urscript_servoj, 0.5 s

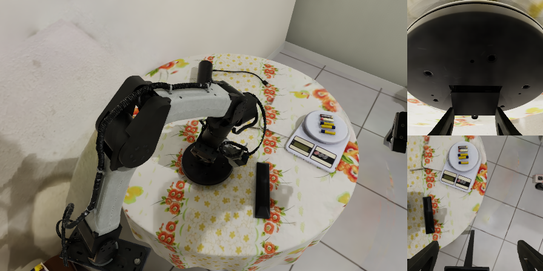R joints -13 77 99 -84 -7 -12, 278 -314 312, 48 1 -88, 1 -100 -1, 93. L joints -34 118 90 -70 -16 62, 322 110 57, 4 31 -95, -99 12 0, 50. Camera -113 -15 712, 60 17 -78, 27 -96 0
servoj([-0.2260, 1.3461, 1.7254, -1.4622, -0.1182, -0.2104]) # right
rq_move(3) # right
servoj([-0.5929, 2.0679, 1.5737, -1.2201, -0.2819, 1.0787]) # left
rq_move(120) # left

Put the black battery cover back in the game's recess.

rq_move(0) # right
servoj([-0.6168, 2.0856, 1.5898, -1.2242, -0.2731, 1.0522]) # left
rq_move(148) # left
